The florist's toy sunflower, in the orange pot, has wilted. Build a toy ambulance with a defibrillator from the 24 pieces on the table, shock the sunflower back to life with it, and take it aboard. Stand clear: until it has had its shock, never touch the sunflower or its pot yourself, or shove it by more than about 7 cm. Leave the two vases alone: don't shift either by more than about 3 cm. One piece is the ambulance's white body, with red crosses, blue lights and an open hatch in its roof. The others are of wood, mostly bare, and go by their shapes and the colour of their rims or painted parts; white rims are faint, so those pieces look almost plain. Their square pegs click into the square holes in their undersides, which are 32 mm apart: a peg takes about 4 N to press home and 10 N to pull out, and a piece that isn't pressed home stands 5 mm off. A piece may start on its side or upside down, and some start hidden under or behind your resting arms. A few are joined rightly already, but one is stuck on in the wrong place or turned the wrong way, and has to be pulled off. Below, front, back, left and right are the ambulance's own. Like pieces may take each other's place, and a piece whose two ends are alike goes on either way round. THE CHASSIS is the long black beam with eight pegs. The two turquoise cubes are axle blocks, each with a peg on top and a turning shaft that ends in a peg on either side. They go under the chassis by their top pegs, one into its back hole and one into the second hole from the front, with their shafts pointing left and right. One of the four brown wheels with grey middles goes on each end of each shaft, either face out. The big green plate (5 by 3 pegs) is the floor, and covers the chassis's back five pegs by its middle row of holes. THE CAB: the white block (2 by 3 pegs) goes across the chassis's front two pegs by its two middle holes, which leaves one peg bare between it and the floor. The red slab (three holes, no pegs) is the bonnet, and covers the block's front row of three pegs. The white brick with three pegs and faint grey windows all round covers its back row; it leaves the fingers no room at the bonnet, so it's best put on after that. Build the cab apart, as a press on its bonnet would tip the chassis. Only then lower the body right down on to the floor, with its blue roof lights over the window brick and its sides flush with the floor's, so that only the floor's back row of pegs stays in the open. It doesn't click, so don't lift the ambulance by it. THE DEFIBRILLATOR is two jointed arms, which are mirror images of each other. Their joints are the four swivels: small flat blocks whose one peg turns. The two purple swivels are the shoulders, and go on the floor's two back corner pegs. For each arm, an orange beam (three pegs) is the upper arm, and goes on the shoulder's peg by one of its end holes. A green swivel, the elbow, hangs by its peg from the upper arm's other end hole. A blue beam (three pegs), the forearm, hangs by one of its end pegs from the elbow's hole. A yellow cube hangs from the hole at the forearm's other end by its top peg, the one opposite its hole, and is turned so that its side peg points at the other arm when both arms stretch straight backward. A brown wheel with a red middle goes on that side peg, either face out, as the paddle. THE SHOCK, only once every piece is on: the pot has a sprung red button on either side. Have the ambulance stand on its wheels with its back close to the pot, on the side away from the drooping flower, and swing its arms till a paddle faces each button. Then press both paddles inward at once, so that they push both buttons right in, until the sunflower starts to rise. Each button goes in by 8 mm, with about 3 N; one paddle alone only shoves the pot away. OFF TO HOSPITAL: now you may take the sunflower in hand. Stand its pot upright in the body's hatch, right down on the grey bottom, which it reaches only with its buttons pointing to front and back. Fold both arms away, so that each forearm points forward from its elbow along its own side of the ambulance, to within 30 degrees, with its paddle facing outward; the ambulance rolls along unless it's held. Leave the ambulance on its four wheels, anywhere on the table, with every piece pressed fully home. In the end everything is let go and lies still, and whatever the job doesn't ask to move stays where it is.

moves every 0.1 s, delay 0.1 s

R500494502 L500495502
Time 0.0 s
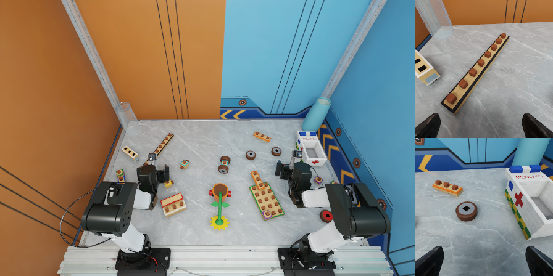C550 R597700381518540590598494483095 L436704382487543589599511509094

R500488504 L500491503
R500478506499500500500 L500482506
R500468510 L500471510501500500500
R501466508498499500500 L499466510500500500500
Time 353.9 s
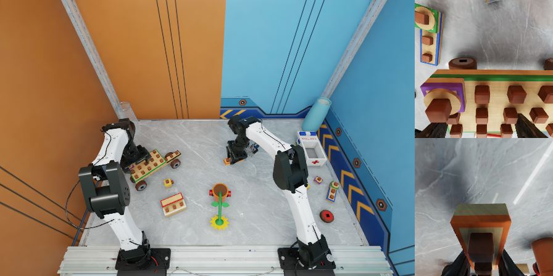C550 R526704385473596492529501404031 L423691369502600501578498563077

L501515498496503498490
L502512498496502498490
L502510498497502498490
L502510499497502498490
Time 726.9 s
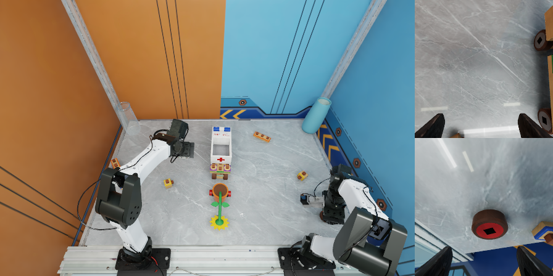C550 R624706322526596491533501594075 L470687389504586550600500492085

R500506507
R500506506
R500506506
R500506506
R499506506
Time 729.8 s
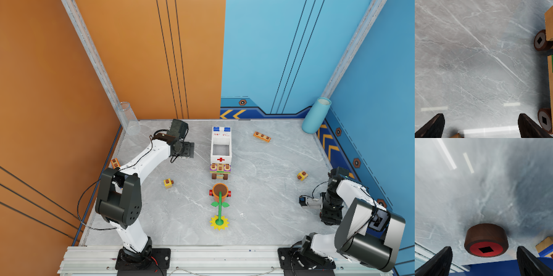C550 R625713323524597490532501595075 L470687389504586550600500492085

R504508501
R503507501
R503507501
R502506501
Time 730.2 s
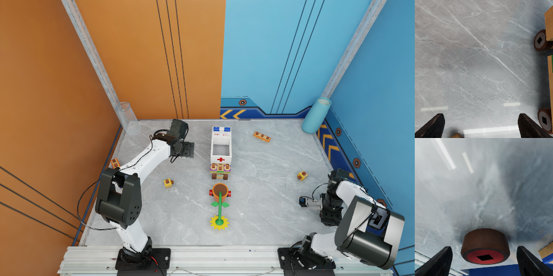C550 R626715323525597491532501595075 L470687389504586550600500492085

R502505501
R502503501
R501502501
hold
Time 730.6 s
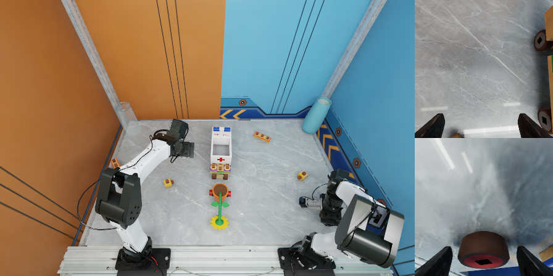C550 R627716323525596491532500595075 L470687389504586550600500492085

hold
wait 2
R500501500500500500460
R500501500500500500460
R500501500500500500460
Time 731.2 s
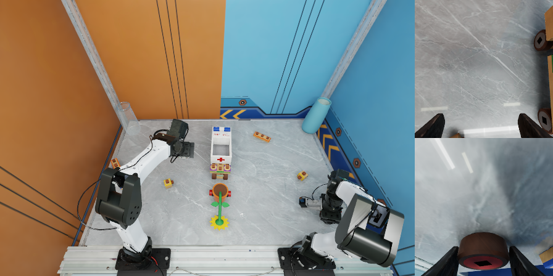C550 R627716323525597491532501595051 L470687389504586550600500492085

R500500500500500500460
R500500500500500500460
R500500500500500500460
hold
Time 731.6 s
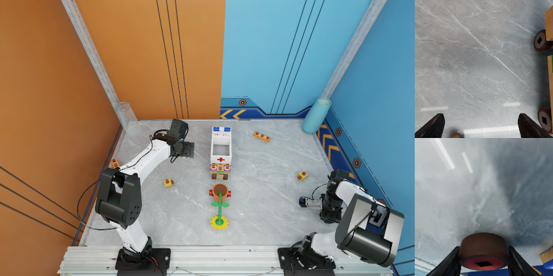C550 R627716323525597491532501595051 L470687389504586550600500492085

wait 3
R500494500
R500489500
R498478507500498500490
R497468515501496500490
R495467529502493499490
R491472536501491500490
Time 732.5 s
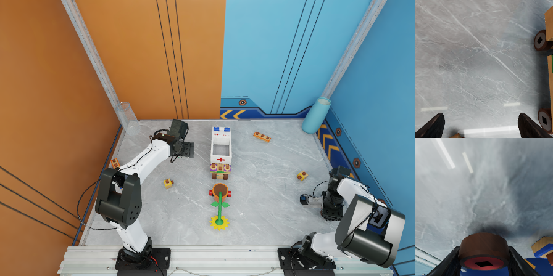C550 R627711326525596492530500595051 L470687389504586550600500492085

R487479537499490501490
R491487524498494501490
R491487525498494501490
R490485528499494501490
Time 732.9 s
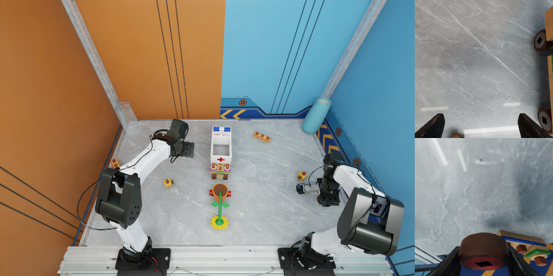C550 R624706338526597495518500598051 L470687389504586550600500492085

R489483539499491501490
R492486529500494500490
R491486527500494501490
R490485528499492501490
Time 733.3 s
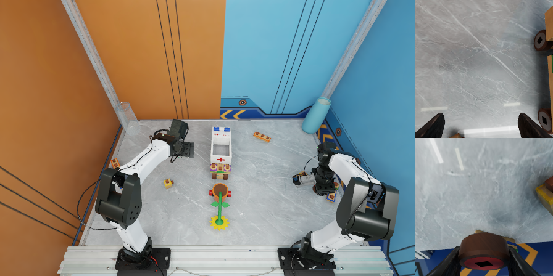C550 R622702349526597498510500599051 L470687389504586550600500492085

R488482538499490501490
R490486529499492501490
R490487527499492501490
R490487525498491501490
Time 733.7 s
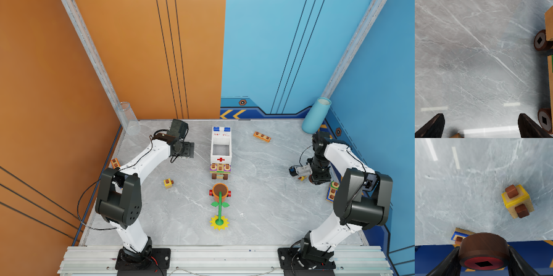C550 R620699359526597501502499600051 L470687389504586550600500492085

R489485531498490501490
R490486528499491500490
R491494520499493500490
R493501513498494500490
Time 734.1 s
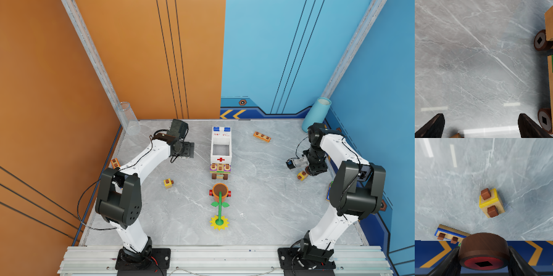C550 R617696369525597503493499600051 L470687389504586550600500492085

R494504511498495501490
R495503512499495501490
R495501513500496500490
R495498511501496500490
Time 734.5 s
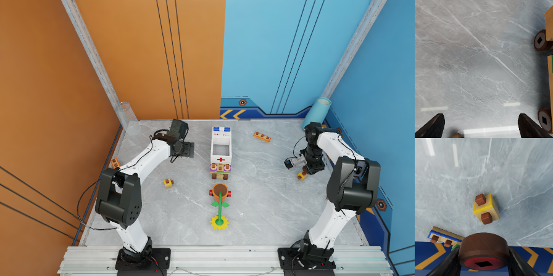C550 R616699371525597501490502599051 L470687389504586550600500492085

R496500510502497500490
R497501508
R497504507
R497505505
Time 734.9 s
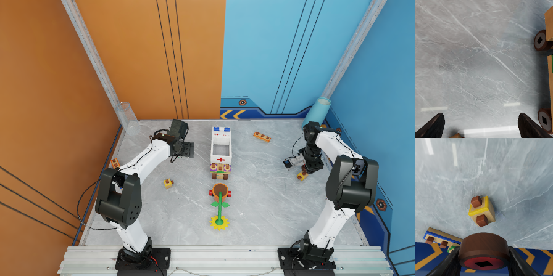C550 R616699373525597502488501599051 L470687389504586550600500492085

R497505503
R497504503
R497502503
R497502502
